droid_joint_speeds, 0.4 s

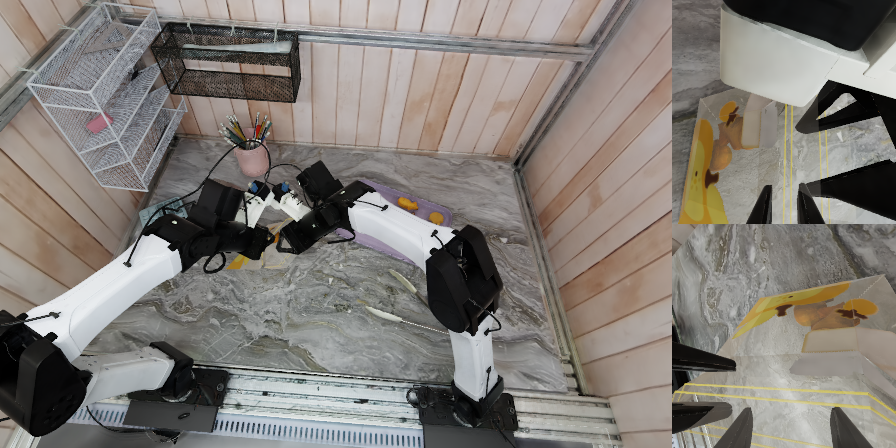R joints 45 118 97 -40 -27 -2, 300 105 137, -2 63 -77, 80 -45 -39, 50. L joints -24 69 53 -35 10 -5, 287 147 170, 48 -40 -78, -43 -88 19, 16. Camera -113 -22 842, 56 2 -83, 7 -100 2

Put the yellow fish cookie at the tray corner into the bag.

[-0.20, -0.16, 0.09, -0.46, -0.13, -0.25, 0.45, 0.00, -0.01, -0.01, 0.02, 0.04, 0.01, 1.00]
